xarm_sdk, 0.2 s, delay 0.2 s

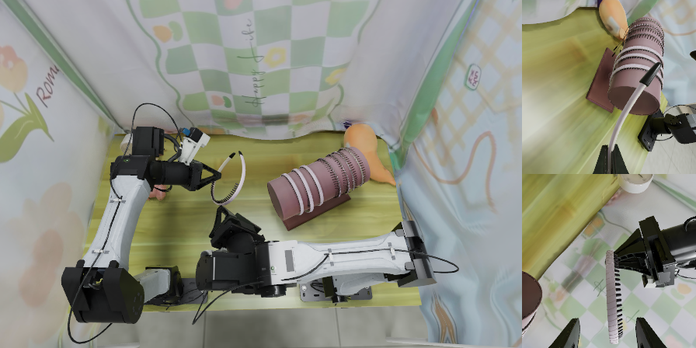R 130 44 286, 85 32 -41, 11 67 74, 47. L 256 86 237, 21 -80 -56, -55 -57 61, 4. Camera -111 -38 954, 46 1 -89, -2 -100 -2
right.set_servo_cartesian([130.4, 44.1, 286.5, 119.2, 32.4, 127.1])
right.set_gripper_position(437)
left.set_servo_cartesian([255.6, 85.8, 237.2, 132.1, -34.0, -12.3])
left.set_gripper_position(39)

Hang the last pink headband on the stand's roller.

right.set_servo_cartesian([162.6, 65.4, 275.5, 122.5, 34.2, 131.7])
right.set_gripper_position(446)
left.set_servo_cartesian([255.7, 85.8, 237.3, 132.1, -34.1, -12.3])
left.set_gripper_position(0)
